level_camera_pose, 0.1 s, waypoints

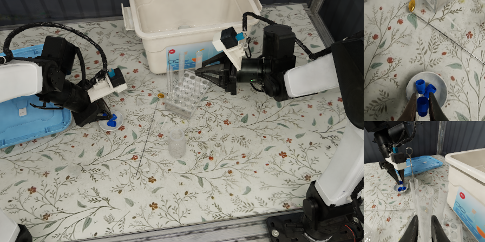R 48 570 521, -97 17 18, 19 1 98, 13. L -190 663 457, 46 86 23, 43 1 -90, 14. Camera 711, 0 84 55, 100 0 0
R512642380403517518519501598013 L452666364546586523543501410014

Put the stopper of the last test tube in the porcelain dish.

R512644380403516518519501598000 L453669365546586522543500410006
